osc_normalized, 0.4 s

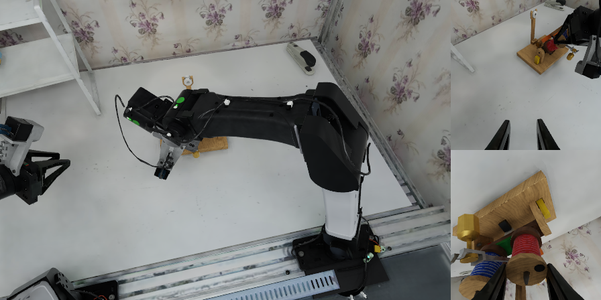R 328 8 129, 62 -2 -79, 44 84 32, 44. L 245 259 206, 59 -60 -53, -71 -70 0, 29. Camera -115 -8 712, 52 -12 -84, -21 -98 0

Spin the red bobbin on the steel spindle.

[0.000, -0.002, 0.001, 0.003, -0.005, 0.003, -0.16, 0.000, 0.000, 0.000, 0.000, 0.000, 0.000, 0.37]
